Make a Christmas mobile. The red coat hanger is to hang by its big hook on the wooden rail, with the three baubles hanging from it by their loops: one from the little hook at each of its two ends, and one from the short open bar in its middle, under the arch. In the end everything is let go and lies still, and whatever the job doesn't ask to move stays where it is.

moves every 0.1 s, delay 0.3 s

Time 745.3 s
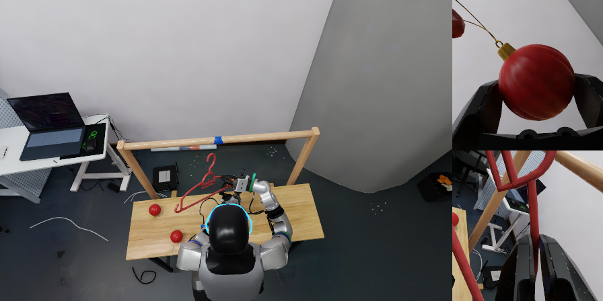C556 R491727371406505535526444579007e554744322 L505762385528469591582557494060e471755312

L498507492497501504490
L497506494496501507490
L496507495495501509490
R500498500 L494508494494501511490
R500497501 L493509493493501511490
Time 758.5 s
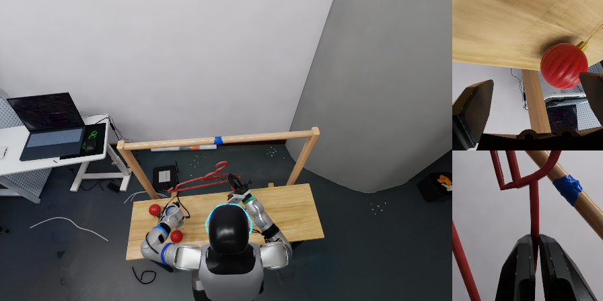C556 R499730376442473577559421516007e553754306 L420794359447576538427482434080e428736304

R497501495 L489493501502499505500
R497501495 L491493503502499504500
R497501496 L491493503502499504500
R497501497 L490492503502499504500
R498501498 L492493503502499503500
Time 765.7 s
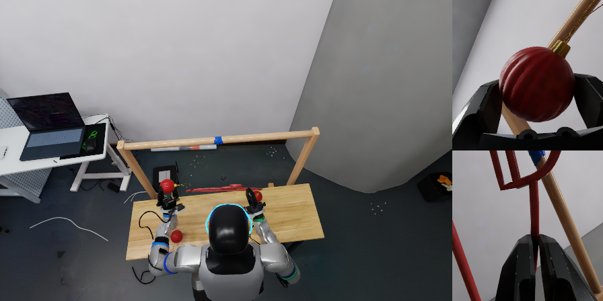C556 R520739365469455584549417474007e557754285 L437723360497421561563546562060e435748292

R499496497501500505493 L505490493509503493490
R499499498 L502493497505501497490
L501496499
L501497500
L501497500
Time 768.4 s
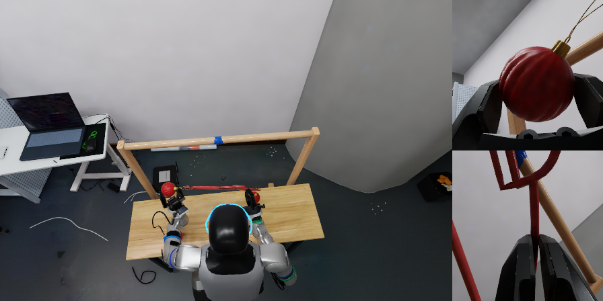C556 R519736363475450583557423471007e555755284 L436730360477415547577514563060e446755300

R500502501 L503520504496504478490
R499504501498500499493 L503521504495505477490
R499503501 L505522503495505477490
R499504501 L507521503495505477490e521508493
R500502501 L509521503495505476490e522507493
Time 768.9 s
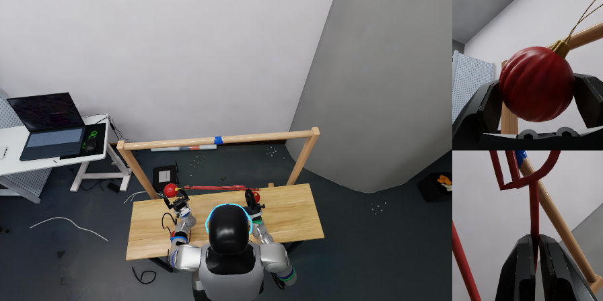C556 R519737363475451583557423472007e555755284 L438738361457427553581494558060e452757299

R500503502499500499493 L509520503496505476490
R500503502 L510518503496504477490
R499504502 L513518503495505478490
R499503502 L510513502496504484490
R499502502499500499493 L510511502497504487490
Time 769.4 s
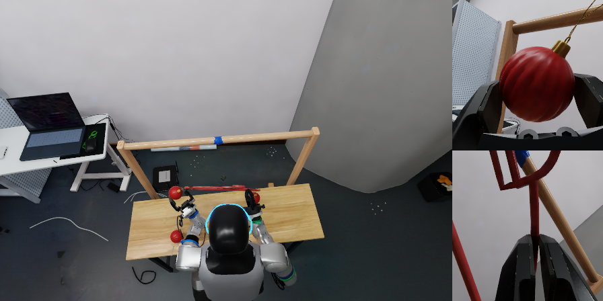C556 R519737364475452584556422472007e555755284 L441745362440445558579472555060e459760297

R499501501 L511510501498504487490
R499502501 L511511501497504487490
L510509501497504489490
R500501501499500499493 L510508502498504489490
L511509501498504489490
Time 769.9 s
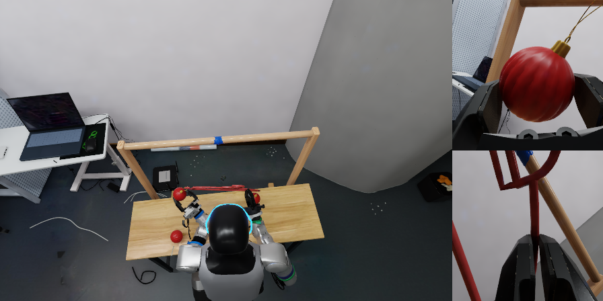C556 R519738364474453584556422473007e555755284 L444749362432460562573459554060e463760295

R500501501 L511509501498504489490
L509507501498504492490
L507505501499503495490
L506504501499502497490
L505504501499502498490
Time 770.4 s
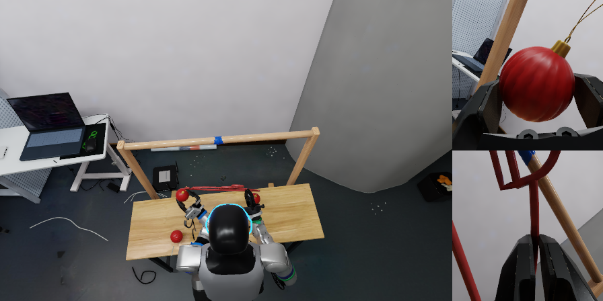C556 R519739364474454585555421474007e555755284 L446751362429470564569451553060e465761294

L505503501499502498490
L505503501499502498490
L504503501
L503501500
hold
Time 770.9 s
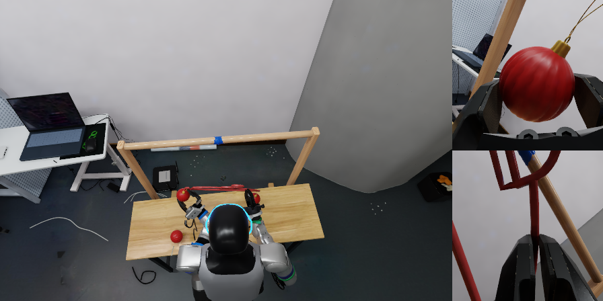C556 R519739364474454585555421474007e555755284 L447752362430472565569450552060e466761294

hold
hold
hold
L500500500500500500521
L500500500500500500521
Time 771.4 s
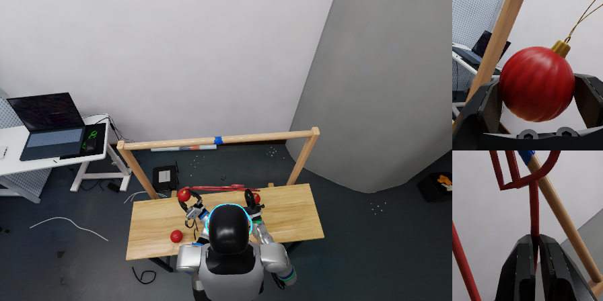C556 R519739364474454585555421474007e555755284 L448752362430473566569449552060e466761294

L500500500500500500513
hold
hold
hold
hold
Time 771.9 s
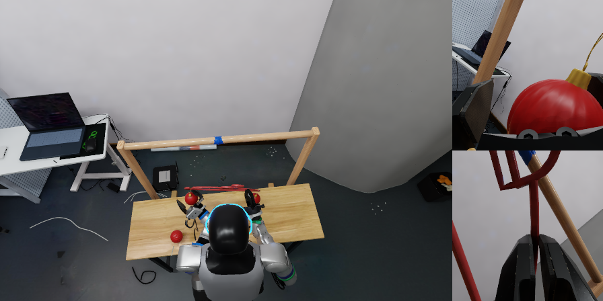C556 R519739364474454585555421474007e555755284 L448752362430473566569449552079e465761293

R491497497500497501493 L502508499496506505500
R482494495501493503493 L505516499492512511500
R477491494501491504493 L504527492486519516500
R478489495500491505493 L503534486483522518500
R489492500499496503493 L495535475479522518500
R500494505498499501493 L489533469479522517500
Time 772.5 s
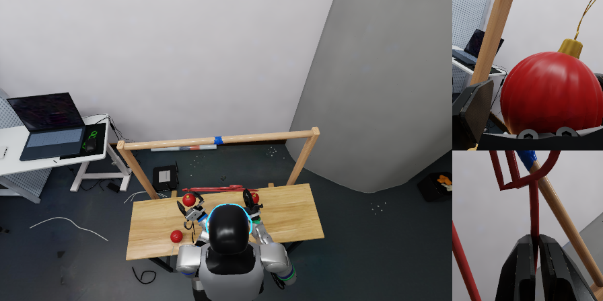C556 R515737363470453583558422476007e554755285 L449757361442472576580462547079e460759288

R505498507498500499493 L485530466478521516500
R507498507499500497493 L485528467477521515500
R502499504499498496493 L487526468476520513500
R498499502499496496493 L488528469475520513500
R498498501499495496493 L488528467475520512500
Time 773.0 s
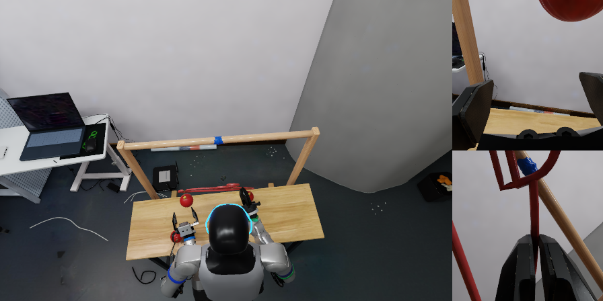C556 R513735365467454583558421480007e554755287 L444772348479493597598500521079e443750273

R500497502499496497493 L486527465474520511500
R503497504499498497493 L484524464474520511500
R505497505499499497493 L482522464473520511500e481463503
R504497504499498497493 L481521467475518511500e485468505
R503497503500498498493 L478518473478515511500
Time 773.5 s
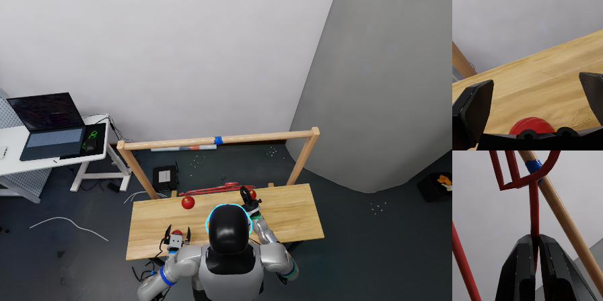C556 R513736366460459582552416484007e558754289 L441783333511531594597519482079e430734269

R500497501500498498493 L479513481483512510500
R500498501500498498493 L478511483485509509500
L484506490491504506500
R500498500 L487503496496500504500
L490501499499499503500
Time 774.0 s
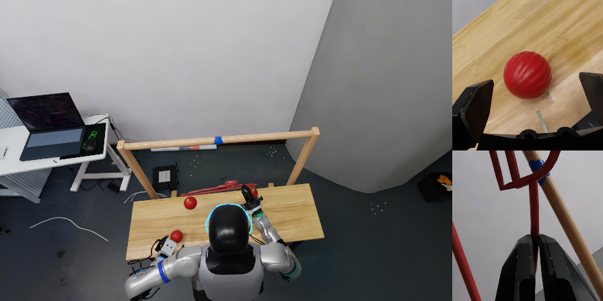C556 R514736367455462581548413486007e560753290 L436791322528561574586519452079e424723272

L491500500500499503500
L491500500500499503500
L491499500500499503500
L493499500
L495499501
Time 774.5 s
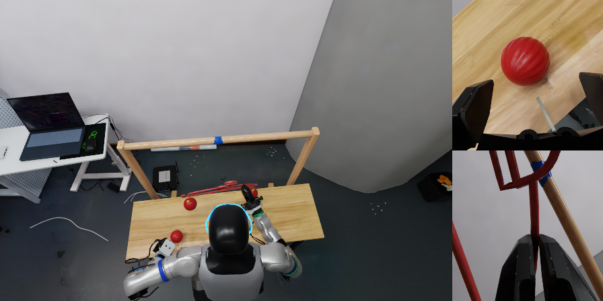C556 R514735367455462581548413486007e560753290 L435791320527564572585519451079e424721273

L497499501
hold
hold
hold
hold
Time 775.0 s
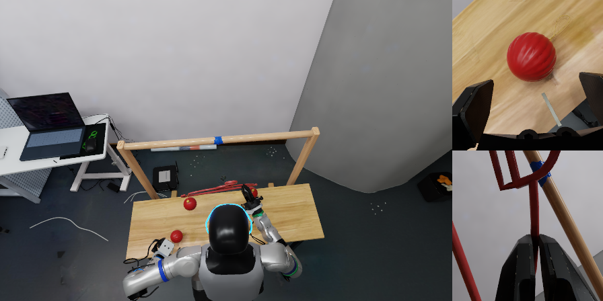C556 R514735367455462581548414486007e560753290 L433791320525565572585520452079e424722273

L503507509
L506513517
L506515515
L505516508497500500500
L505514506
L506512506
L504509503
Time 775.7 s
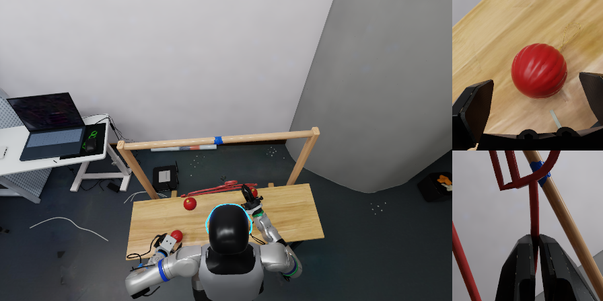C556 R514735367455462581548414486007e560753290 L434794327525564573585521452079e424726274

L504508502
L505507503
L505507504
L505508504
L505508504
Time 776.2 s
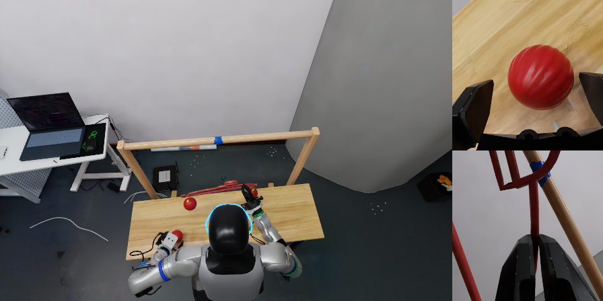C556 R514735367455462581548414486007e560753290 L435798330524564573586521453079e425730275

L505506502
L505504500499503501473
L505503499499503501473
L505502499500503501485
L505502499500503500493
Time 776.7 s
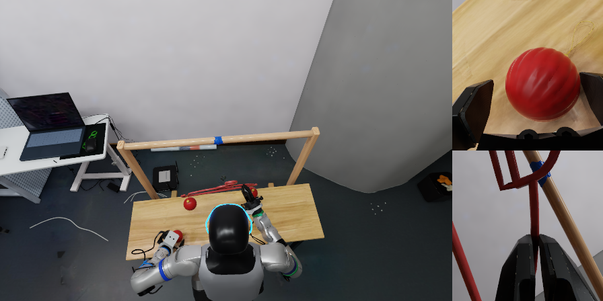C556 R514735367455462581548414486007e560753290 L436800332524565572587520454067e426732276

L505502499500503500493
L504502499499502500493
L503501499
L503501499
L501501499
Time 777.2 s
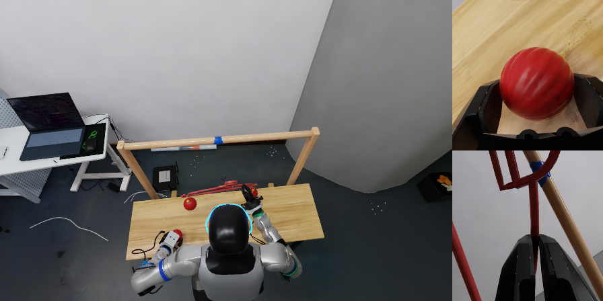C556 R514735367455462581548414486007e560753290 L436800332524564573586521453060e426732276

hold
hold
hold
R502500502 L510491506502499493490
R503501503499501498493 L520482513505498485490
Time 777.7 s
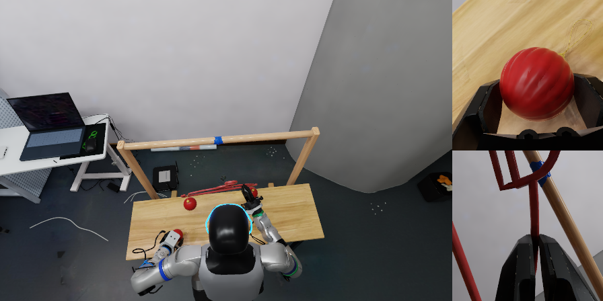C556 R514735367455462581548414486007e560753291 L436800332524565572585521452060e426732276

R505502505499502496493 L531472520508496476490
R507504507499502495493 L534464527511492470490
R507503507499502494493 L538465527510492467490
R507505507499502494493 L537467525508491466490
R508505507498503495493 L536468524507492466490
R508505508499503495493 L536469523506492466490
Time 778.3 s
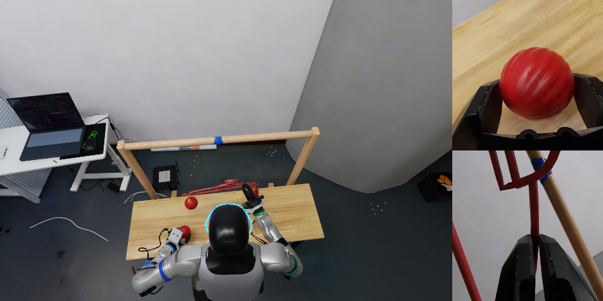C556 R516735369454464581544412485007e561752291 L450792337541549577589496455060e427735276

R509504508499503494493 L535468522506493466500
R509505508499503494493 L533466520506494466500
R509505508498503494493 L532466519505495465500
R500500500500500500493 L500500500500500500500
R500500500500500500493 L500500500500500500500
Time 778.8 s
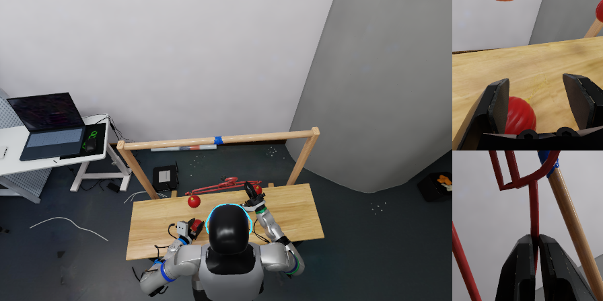C556 R518736372454468583538408486007e562751293 L466781346551518584581458460050e431742276

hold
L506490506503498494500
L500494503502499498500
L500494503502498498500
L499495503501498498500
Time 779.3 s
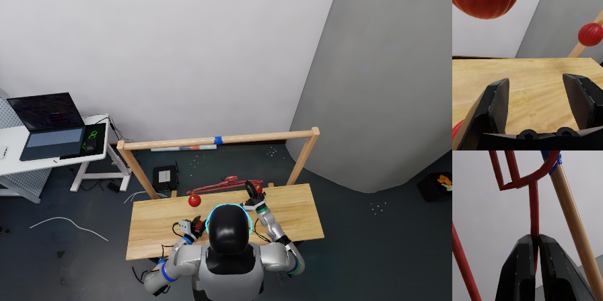C556 R518736372454469583537408486007e563751293 L470780347553514584577451459050e434744276

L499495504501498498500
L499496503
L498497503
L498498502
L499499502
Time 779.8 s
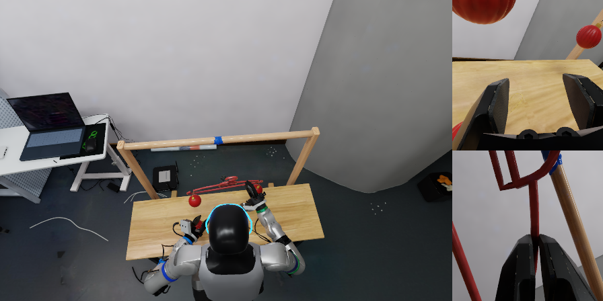C556 R518736372454469583536408486007e563751293 L470779347553512584577451459050e434744276

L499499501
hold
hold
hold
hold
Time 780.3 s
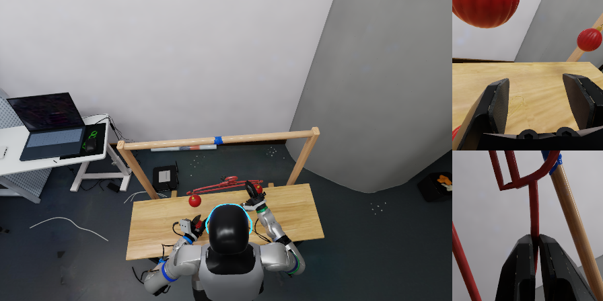C556 R518736372454469583536408486007e563751293 L470778347552512585577450460050e433743276

R500500501499500499493 L491501496500500508530
R501499501498500499493 L481503492500499516530
R501497502497500498493 L476512485498499525518
R501494503497500498493 L477520480496499530500
R501494503497500497493 L480525478495499529500
R501493503497500497493 L483525478495500527500
R501493502 L489523480495501522500
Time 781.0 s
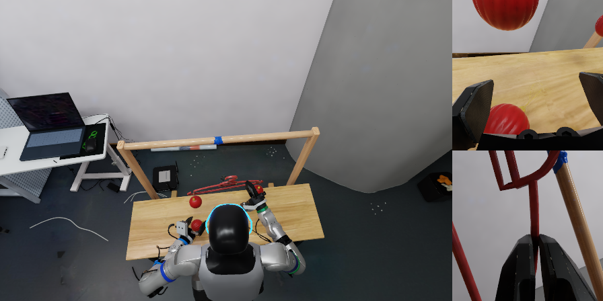C556 R519737373453475584533406490007e564750294 L460783342542530585590471466080e430739274

R501494502499500499493 L493522481495502519500
R501495501 L498514487496503511500
R500496501 L501508492498503506500
R500496500 L502504495499503502500
R500496500 L503503496
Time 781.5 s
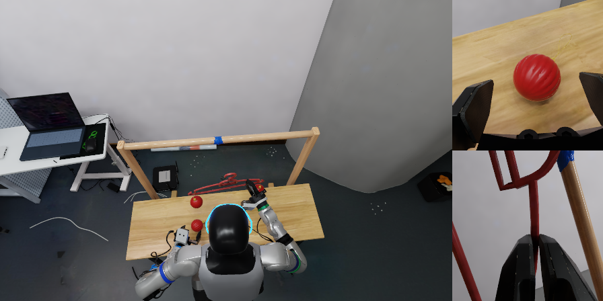C556 R519736374452479585530405494007e565750294 L456790336532545584594493468080e429736272

R500496500 L503503496
R500497500 L502503496
R500498500 L502502497
L501501498
L502501499
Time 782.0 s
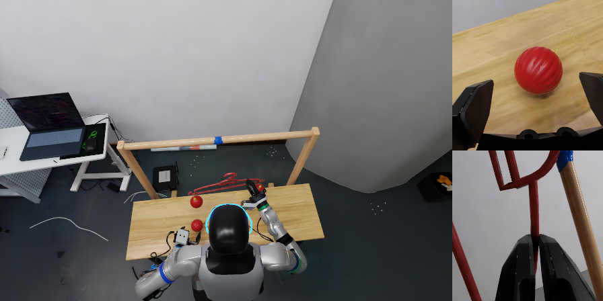C556 R519735374452479585531405493007e565749295 L456791335532546583594494467080e429736272

hold
hold
hold
hold
L504509506
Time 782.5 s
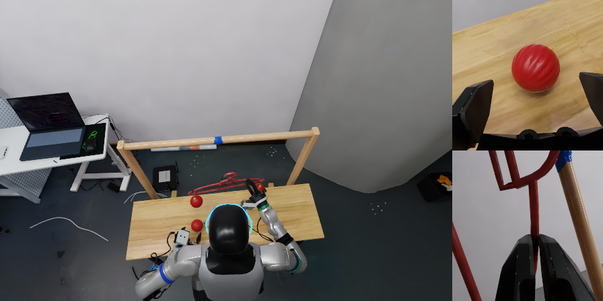C556 R519735373452478585531405493007e565749295 L456791335532546583594494466080e430737272

L507516511
L506518510
L504516508
L504513508
L504510509
L502506506
L502505505
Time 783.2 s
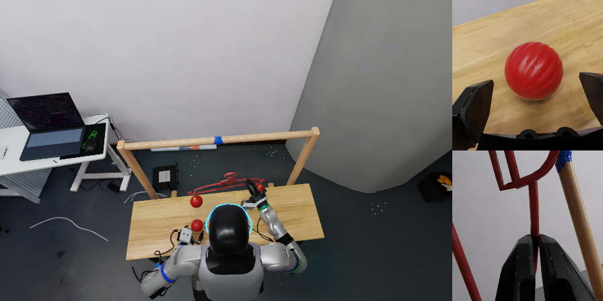C556 R519735373452478585531405493007e565749295 L459797340532546583594494467080e433742275

L503504506
L503505507
L502505506
L502504506
L502503505
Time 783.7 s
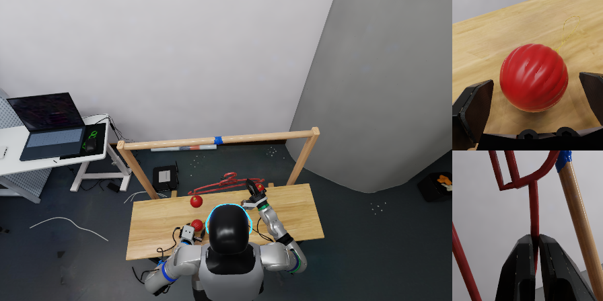C556 R519735373452478585531405493007e565749295 L460799343532546582594494466080e434745277

L501501503499500501473
L500501501499500501473
L501499501500500500485
L500499502501500500493
L500499502501500500493
